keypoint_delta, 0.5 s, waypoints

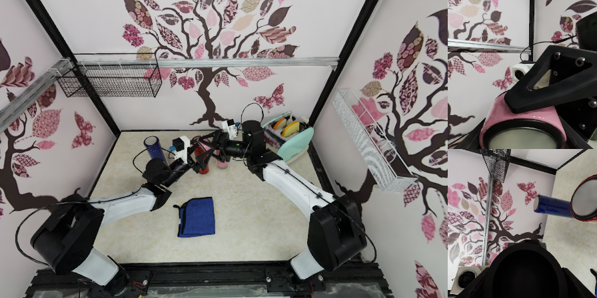R -66 496 432, -94 17 30, 23 96 16, 73. L -68 503 435, 74 -24 63, 65 0 -76, 63. Camera 798, 0 77 64, 100 0 0

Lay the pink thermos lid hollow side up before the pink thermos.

R497501503512547508488449492 L500500500473500531526499469
